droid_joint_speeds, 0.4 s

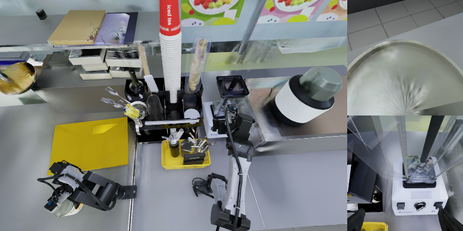R joints -20 53 66 -49 -15 -11, 278 -322 318, 83 -2 -56, -2 -100 1, 92. L joints 66 69 39 -56 -46 -88, -38 482 119, -64 35 -69, 43 90 5, 86. Camera -85 -48 974, 53 -3 -85, -6 -100 -1

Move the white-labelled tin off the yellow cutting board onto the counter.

[0.00, 0.00, 0.00, 0.00, 0.00, 0.00, 0.00, 0.35, 0.05, -0.09, -0.10, 0.02, -0.33, 0.22]
